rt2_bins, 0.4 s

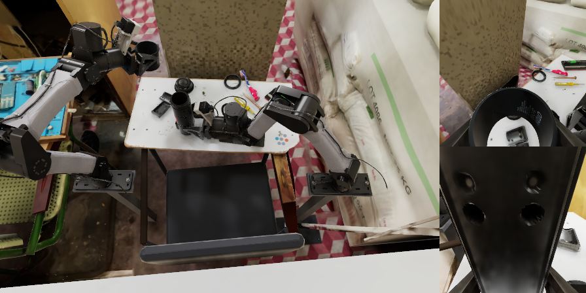R 213 119 55, 14 99 -8, 99 -14 -1, 64. L 340 237 265, 63 -65 -43, -72 -70 0, 73. Camera -289 -25 908, 43 3 -90, 2 -100 -2

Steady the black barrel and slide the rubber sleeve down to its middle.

0 128 128 128 128 128 128 192 104 100 133 133 133 120 164
